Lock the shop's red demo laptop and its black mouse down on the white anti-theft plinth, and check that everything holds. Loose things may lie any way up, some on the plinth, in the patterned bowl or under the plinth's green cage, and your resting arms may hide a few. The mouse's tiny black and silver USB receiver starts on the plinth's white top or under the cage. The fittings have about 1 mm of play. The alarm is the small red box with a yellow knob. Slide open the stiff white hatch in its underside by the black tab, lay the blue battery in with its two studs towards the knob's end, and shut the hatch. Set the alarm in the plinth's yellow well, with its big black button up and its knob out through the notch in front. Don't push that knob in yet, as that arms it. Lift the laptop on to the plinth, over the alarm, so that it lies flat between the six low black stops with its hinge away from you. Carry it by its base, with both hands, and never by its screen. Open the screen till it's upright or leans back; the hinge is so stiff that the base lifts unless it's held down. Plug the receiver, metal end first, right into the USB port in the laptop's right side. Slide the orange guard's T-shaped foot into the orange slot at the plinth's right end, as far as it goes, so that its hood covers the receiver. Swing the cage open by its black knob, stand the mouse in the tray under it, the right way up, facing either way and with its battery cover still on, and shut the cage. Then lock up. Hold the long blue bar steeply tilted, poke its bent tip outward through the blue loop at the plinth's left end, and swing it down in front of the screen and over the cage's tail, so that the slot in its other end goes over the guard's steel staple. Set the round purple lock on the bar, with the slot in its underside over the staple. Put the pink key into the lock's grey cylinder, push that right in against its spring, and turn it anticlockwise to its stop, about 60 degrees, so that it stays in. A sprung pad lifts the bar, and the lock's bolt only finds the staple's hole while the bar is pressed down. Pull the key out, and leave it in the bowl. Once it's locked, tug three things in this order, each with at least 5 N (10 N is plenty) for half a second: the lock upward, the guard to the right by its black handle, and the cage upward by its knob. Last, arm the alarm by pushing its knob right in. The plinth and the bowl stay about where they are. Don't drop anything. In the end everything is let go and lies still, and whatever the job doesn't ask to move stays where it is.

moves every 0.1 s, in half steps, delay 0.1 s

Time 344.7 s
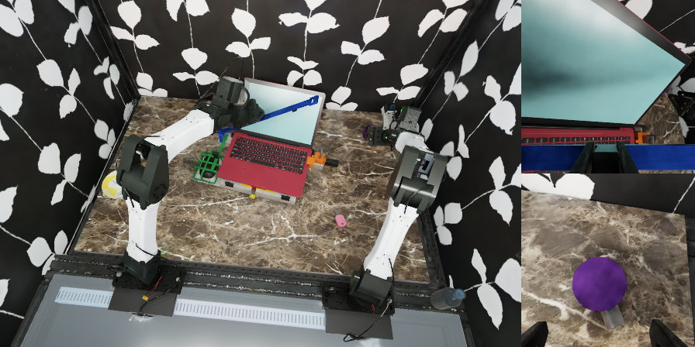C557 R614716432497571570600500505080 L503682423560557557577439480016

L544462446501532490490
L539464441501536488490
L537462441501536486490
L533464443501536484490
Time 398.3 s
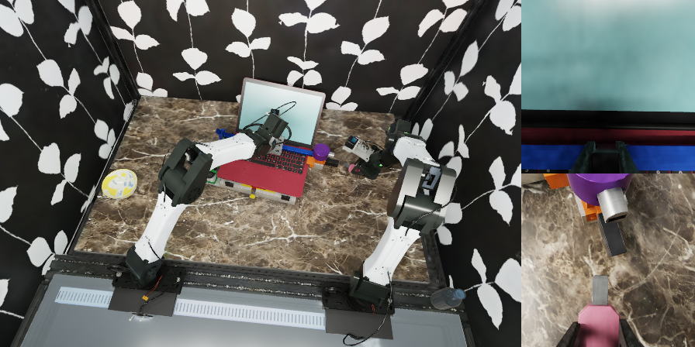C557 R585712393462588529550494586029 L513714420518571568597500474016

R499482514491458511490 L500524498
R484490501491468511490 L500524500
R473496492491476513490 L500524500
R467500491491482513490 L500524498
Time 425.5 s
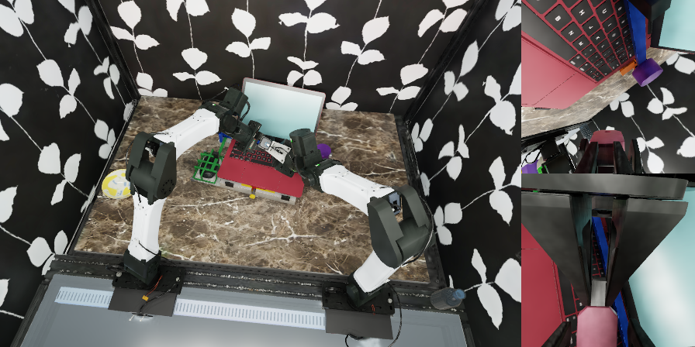C557 R515694392459559570546447571045 L511693394577563495547448571011

R538480471494500499532 L446474500502502504490
R551470458492498499516 L424462500504502506490
R566482472484496499500 L405462498507506507490
R571510488474494498500 L403458490513510511490
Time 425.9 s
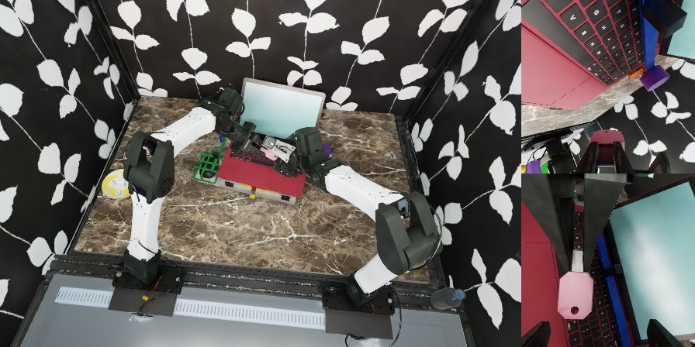C557 R521688389460559570547447571076 L502695395574567493549452573011

R570536502466490497500 L406460482515514513490
R563540507464488497500 L408468478517516515490
R557540507462484499500 L404476478515518517490
R552542504460484501500 L402482478516516519490
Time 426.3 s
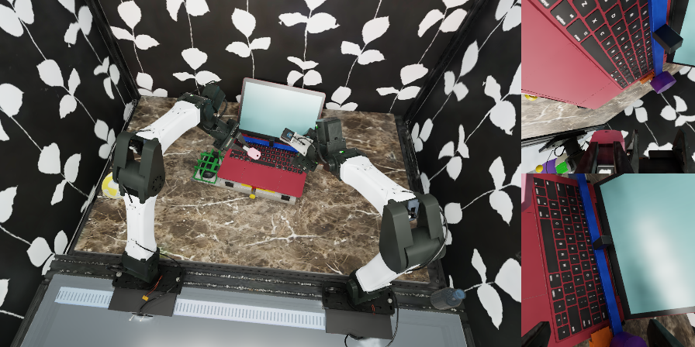C557 R534690394462569561546456577076 L488693394569572493556453568011

R554542504460482501500 L400488474514516519490
R554542502458482501500 L399488472514518521490
R554542498458484501500 L399490470512518521490
R554542496458484503500 L399494470510518521490
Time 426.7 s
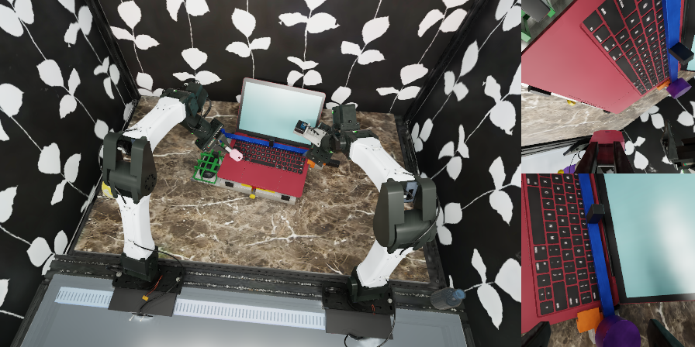C557 R545694400461578549543468585076 L474693393562579493564455563011

R553542492456484504500 L397496468510518521490
R553542492456484506500 L399496466508518521490
R553542490456486506500 L399496466510518523490
R555542485454486506500 L401494466510518523490
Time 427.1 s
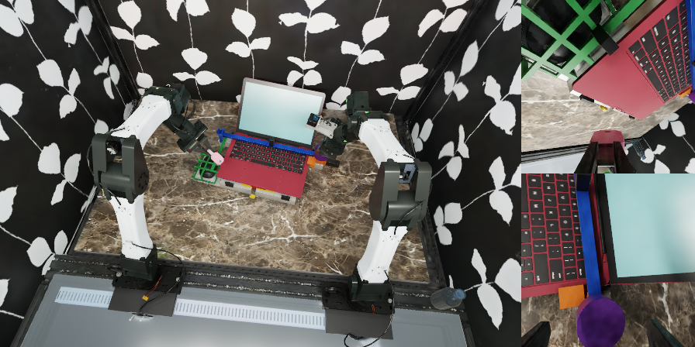C557 R556697405460585536539480590076 L459695391553584492572460557011

R553540484454488506500 L401496466508518523490
R532532475462490507500 L399494466508518521490
R509526461469492509500 L399496466508518523490
R490518455477492510500 L401496466508518523490
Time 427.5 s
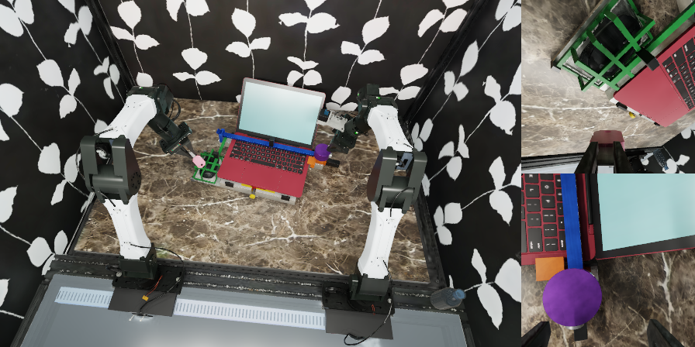C557 R564701408461589524537491593076 L444697389544590493578466552011

R487512465483494509500 L401494466508518523490
R488510475487496509500 L401494468508520523490
R488510477487498509500 L401496468506518524490
R491508483491498509500 L401496468506518524490
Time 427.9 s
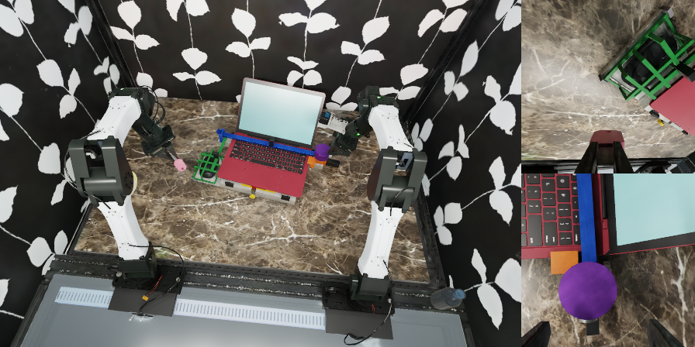C557 R563701405459589519535496594076 L429698387533594494584473546011

R493508489493498507500 L403496466506520524490
R496506494 L403494466506520524490
R498504498 L403494468506520524490
L403494470506518524490
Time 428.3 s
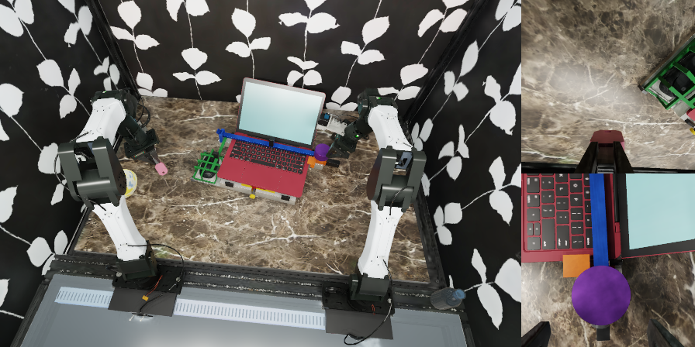C557 R562702403456589515534500594076 L414700384523597494589481541011

R502498502 L403496472508518523490
R502498504 L404496474508518523490
L406494478510518523490
L412492481510518523490
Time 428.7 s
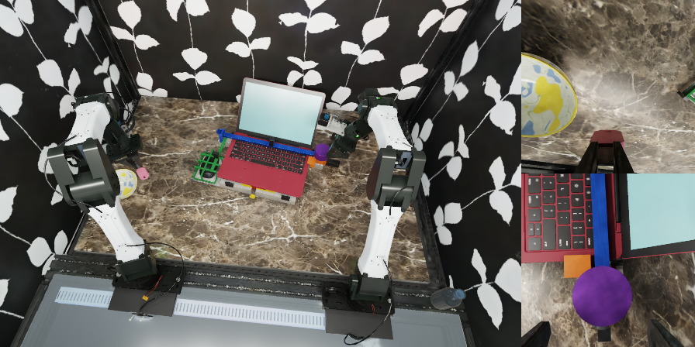C557 R562702404456588516534500594076 L400701381514599495593489536011

L432490484508516519490
L445494487507514517490
L455498488507514515490
L459500487505510514490
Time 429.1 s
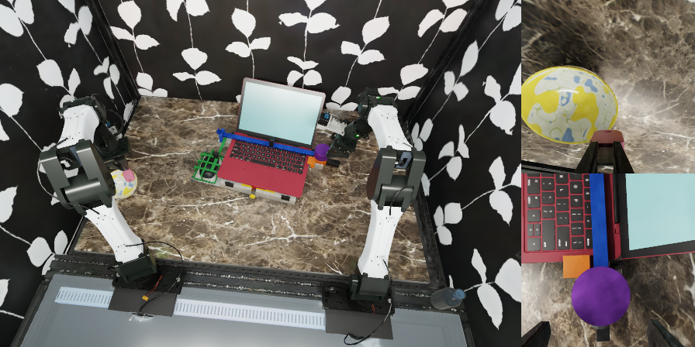C557 R562702404456588516534500594076 L391703380507600497595494530011

L461496489505508512490
L465492493507508509490
L471494492505506510490
L475496490505506508490
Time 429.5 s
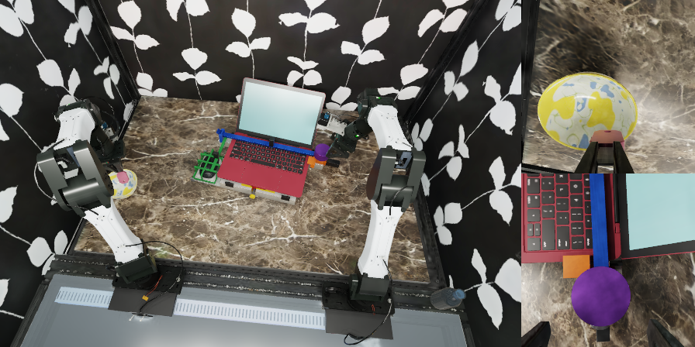C557 R562702404456588516534500594076 L387704379504600498596497528011

L477496490505506508490
L475496490505504508490
L479492492505504508490
L485488493505504508490
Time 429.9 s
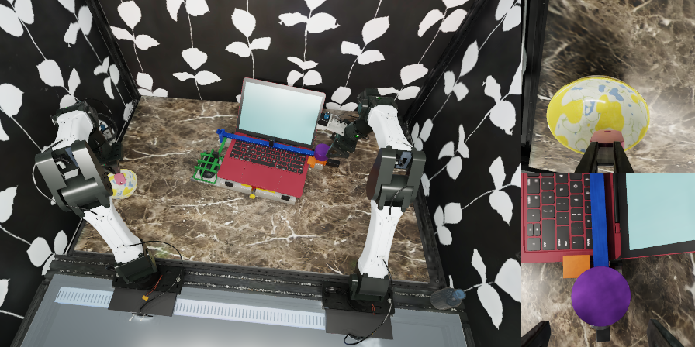C557 R562702404456588516534500594076 L384705379502600499596498526011

L489486493502502506490
L493486493
L493486493
L493486493
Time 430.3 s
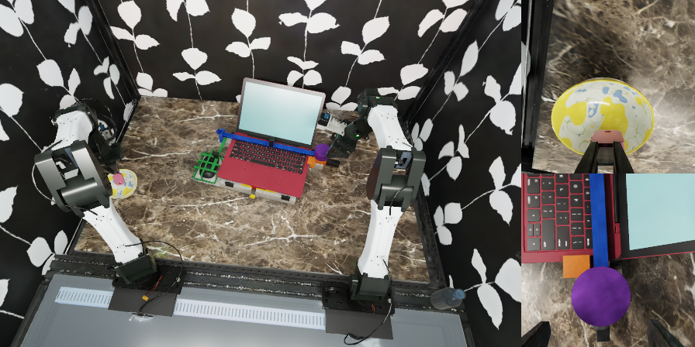C557 R562702404456588516534500594076 L384706379501600499597499526011

L495486492
L495490492
L498496494
L500502496
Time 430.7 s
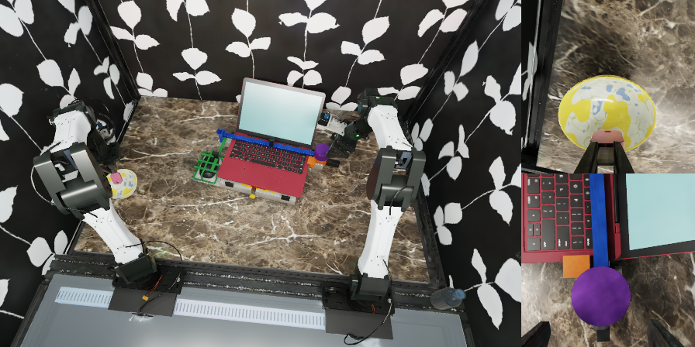C557 R562702404456588516534500594076 L383703378499600501597501526011

L502504498
L502502498
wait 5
R488518503 L502522500
R478536506 L504540500
R478538502 L502538502
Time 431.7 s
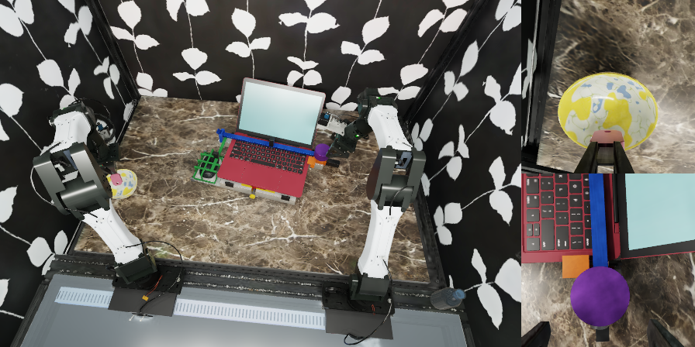C557 R562703405456588517534499594076 L384706377500600498597500525011

R476546500 L499534510502502502490
R474544502 L495530516504502504490
R474544502 L495536514
R478538500 L497534512
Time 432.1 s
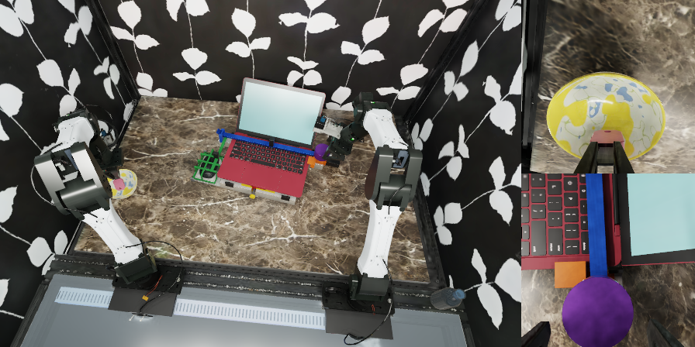C557 R559708405456588517534499594076 L384710376500600498597501525011

R484530497 L495532512
R488522497 L495530514
R490520497 L497532512
R487522493494500499500 L497532510
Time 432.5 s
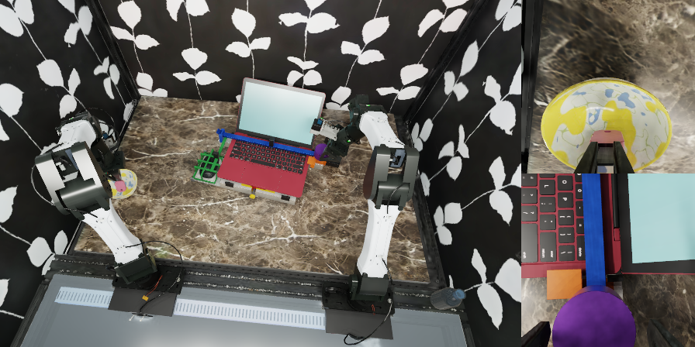C557 R558710406456588518534498594076 L383713376499600499597501525011

R487522491492500499500 L497532508
R489518489492500499500 L497532510
R491512489 L499528510
R491506491 L499524510
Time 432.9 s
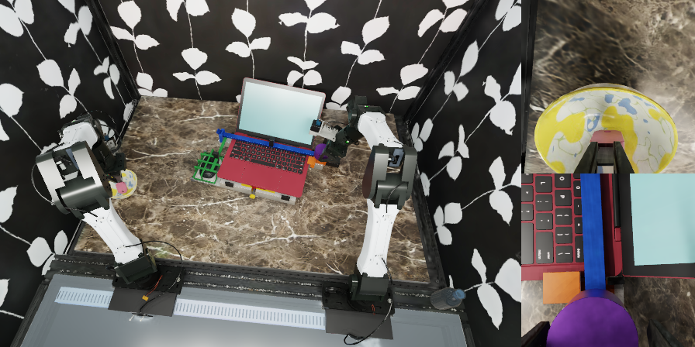C557 R558712406456588516534499594076 L383716376499600499597501525011

R491506493 L499518508
R491506493 L499516508
R496504494 L499516508
R500504494 L499516506
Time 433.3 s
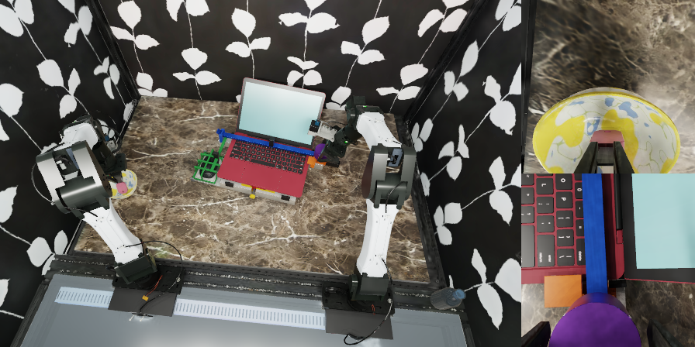C557 R557713406457589516534500594076 L383716377499600499597501525011

R502502496 L499514506
R502502498 L500508504
hold
hold
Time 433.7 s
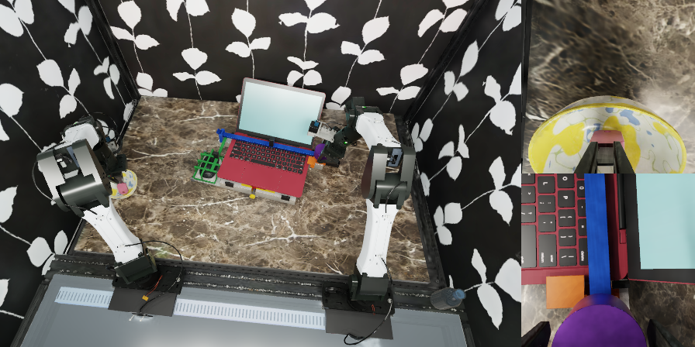C557 R557713406457589515534501594076 L383718377499600499597501525011

hold
hold
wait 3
R500498500502500500460 L500500498500500498524
R500500500502500500460 L500500498500500498524
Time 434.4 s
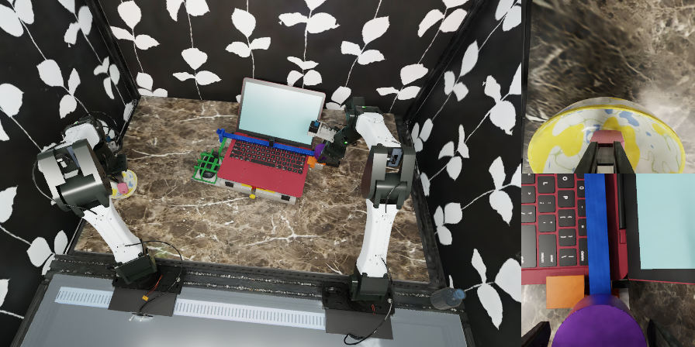C557 R557713406457589515534501594058 L383718377499600499597501525015

R500500500500500500460 L500500500500500498519
R498498498500500500460 L500500498
R498498498500500500460
R500498498500500500460
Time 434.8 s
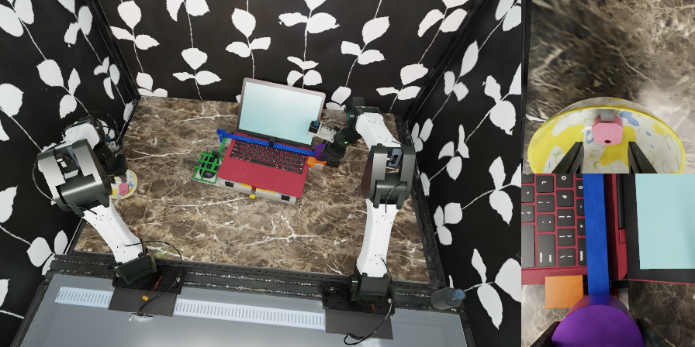C557 R557713406457589515534500594056 L383718377499600499597501525034

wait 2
L510472503500502500500
L521442506
L523422508502504500500
R500494498 L546430522508508501500
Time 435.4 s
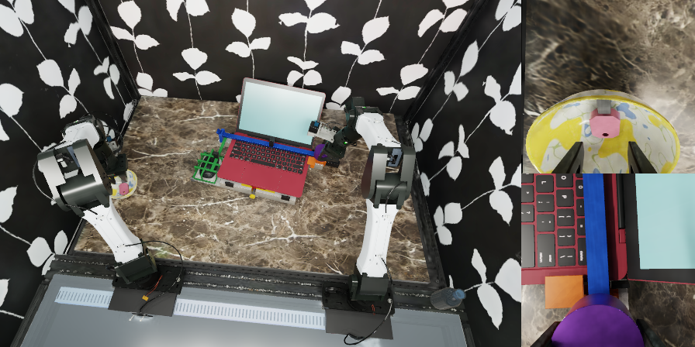C557 R557714406457589515534500594056 L385714378500600497597501523034

R500490498 L568448522512510501500
R500486498 L586462525514512501500
R500486498 L564470519512506501500
R500482498 L562476521514504499500
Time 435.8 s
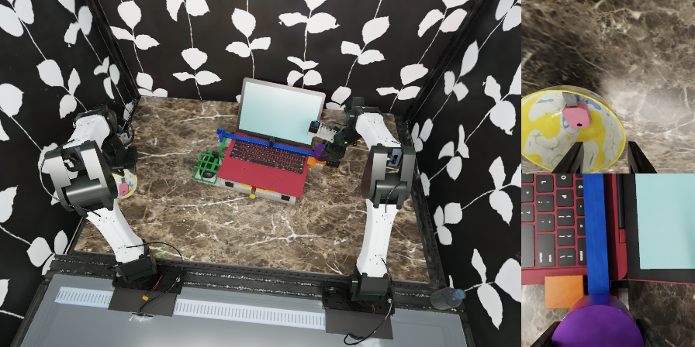C557 R557714406457589515534500594056 L396710381499600499599501513034

R500478498 L564480527516504499500
R500474498 L579478532518508501500
R500474498 L563476531518506501500
R500472498 L563474533520506498500
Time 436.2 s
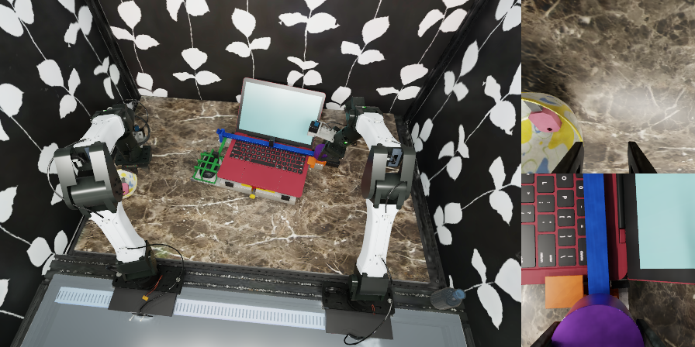C557 R557713406457589515534500594056 L407711383499600501600501505034

R500468500 L565476533520504498500
R500464500 L577476536520506498500
R500464500 L565476531518506499500
R498466498 L563476533520504496500
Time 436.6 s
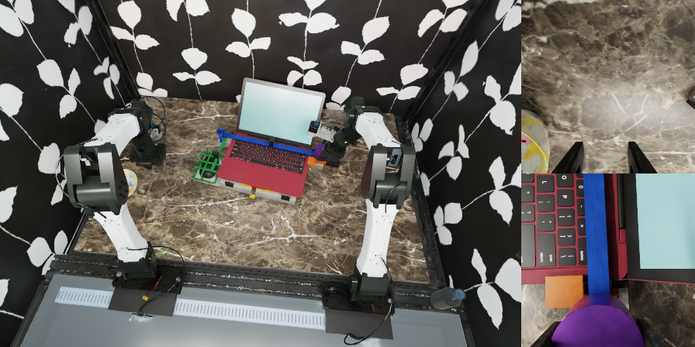C557 R557713406458589515534500594056 L418710386499600505600501498034

R496464498 L565474535520504496500
R496466498 L580474542522506496500
R496466498 L565474535520506496500
R496466498 L564474541520506496500
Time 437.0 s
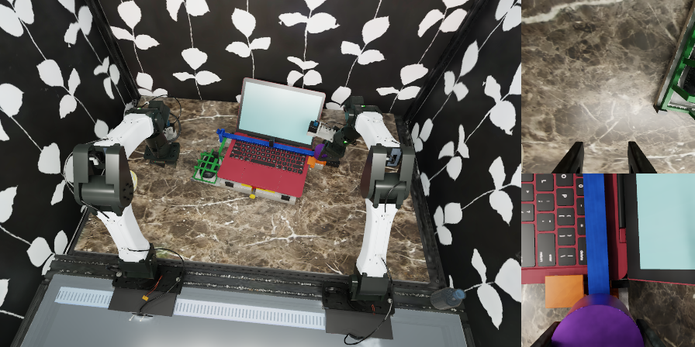C557 R557713406458590514533501594056 L429710388501600508600500492034

R496468498 L566474547520506496500
R496468498 L581474552522508496500
R496468498502500506490 L566482543518506499500
R496470498502500506490 L566486541516504497500
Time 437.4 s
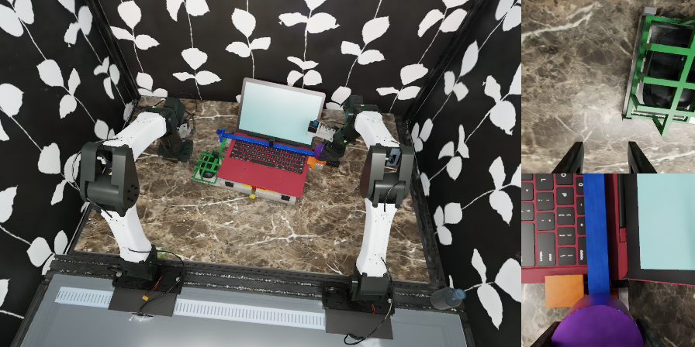C557 R557713406459590514533501594056 L440709392503599514599499485034

R496470498504500506490 L568484545516504497500
R496470498504500506490 L574482548518506499500
R496470498504500506490 L566482541516506499500
R496470498504500506490 L555482538516504499500
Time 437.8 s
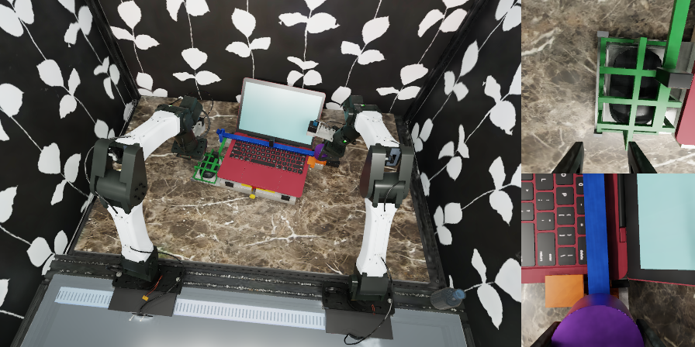C557 R557713406459590513533501594056 L450709395504599516598499479034

R496472498504500506490 L541482537514502499500
R496470498504500506490 L539482539516500499500
R496472498504500506490 L539482535514500497500
R496472498504500506490 L537482531514500497500
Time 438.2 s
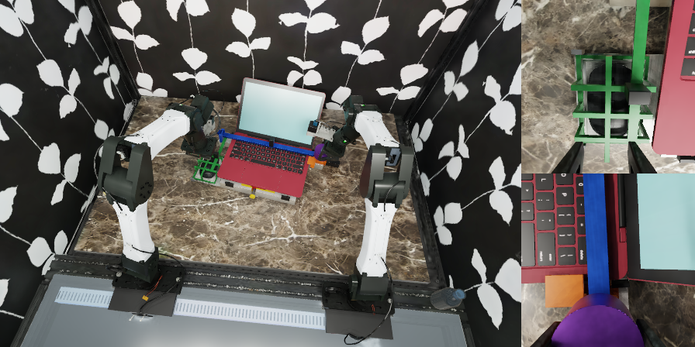C557 R557713406459590513533501594056 L456709397505598518597500476034

R496472498504500506490 L529482530514500497500
R496472498504500506490 L524482528512498497500
R496472498504500506490 L524484528512498499500
R496470498504500506490 L527484530512500499500
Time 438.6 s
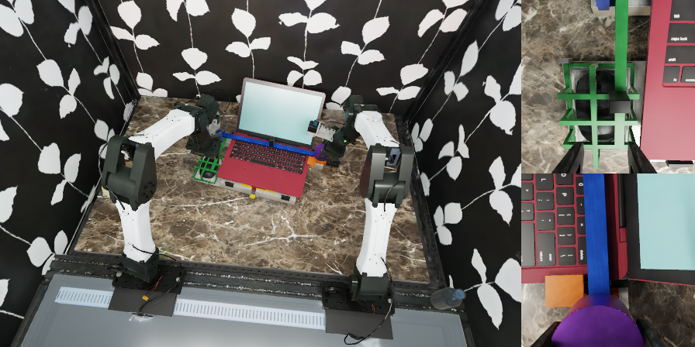C557 R557713406459590513533501594056 L459709399505598519597500474034

R496472498504500506490 L526484526512500499500
R496472498504500506490 L520484524512498497500
R496472498504500506490 L512482523512496497500
R496472498504500506490 L510482523510496497500
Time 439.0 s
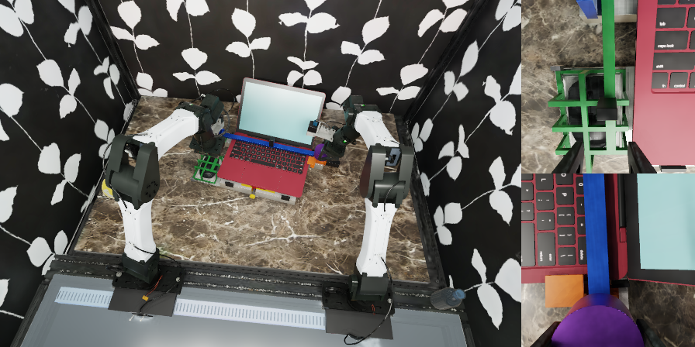C557 R557713406459590513533501594056 L461709399505598520596500472034

R496470498504500506490 L508484523510496497500
R496470498504500506490 L508484523510496497500
R496472498504500506490 L508484519510496497500
R496472498504500506490 L508486519510496497500
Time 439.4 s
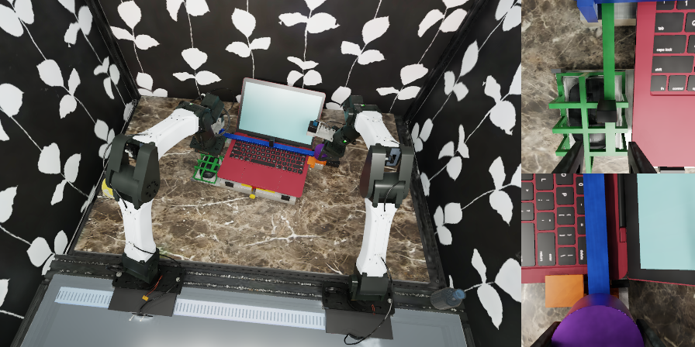C557 R557713406459590513533501594056 L462708400506597522596500473034

R496472498504500506490 L505490514506498500500
R496470498504500506490 L505492508
R496472498504500506490 L502496504
R496472498504500506490
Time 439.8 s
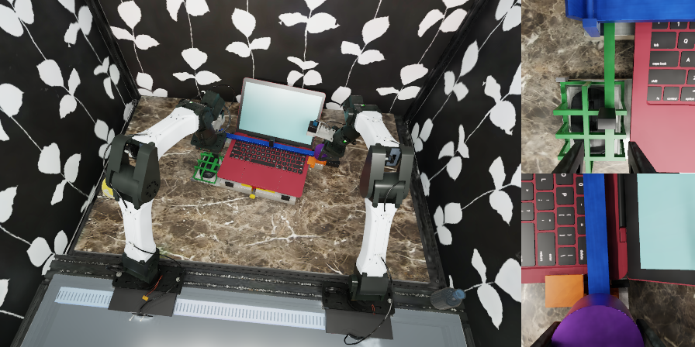C557 R557713406459590513533501594056 L463706402506597525597501474034

R496472498504500506490 L498504496
R496472498504500506490 L498504498
R496470498504500506490 L498504498
R496472498504500506490 L498504498
R496472498504500506490 L500502498
R496472498504500506490
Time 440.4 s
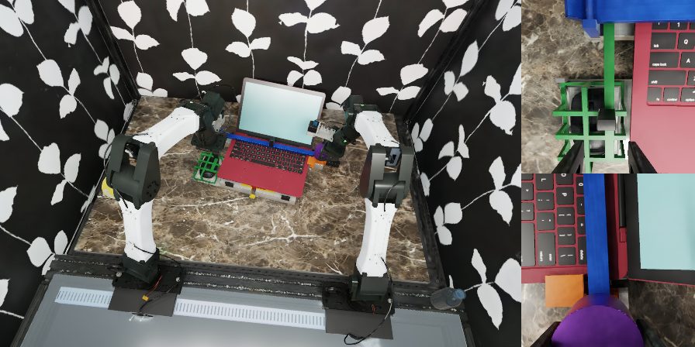C557 R557713406459590513533501594056 L462707402506597525597501474034

R496472498504500506490
R500468502506500503490
R503466508508502499490
R507464511510502497490
R507464513510502497490
R505464518512502497490
R506464520514502499490
R506464522514502499490
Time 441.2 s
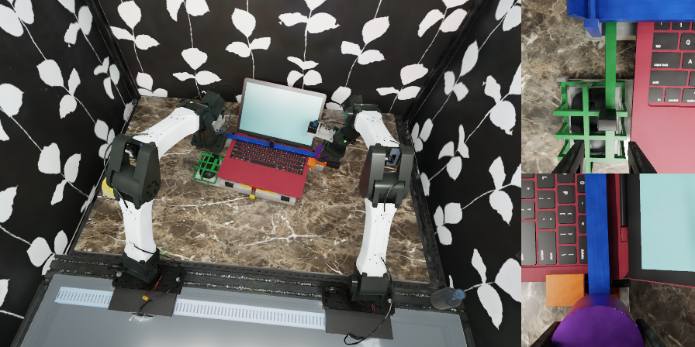C557 R557713405460591512533503594056 L462707402506597524597501474034

R506464522514502499490
R506464522514502499490
R506464522514502501490
R506464522514502501490
R506464522514502501490
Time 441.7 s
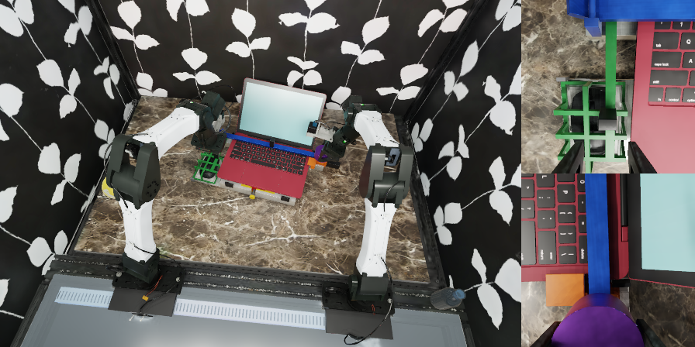C557 R557713405461591511533503594056 L462707402506597524597501474034

R506464522514502501490
R504464522514502501490
R506464522514502501490
R506464522514502501490
R506464522514502501490
R504464522514502501490
R506464522514502501490
R506464522514502501490
R506464522514502501490
R506464522514502501490
R506464522514502501490
R500500500500500500490
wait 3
R500498502500500500521
R500498502500500500521
R500500500500500500519
R502540502
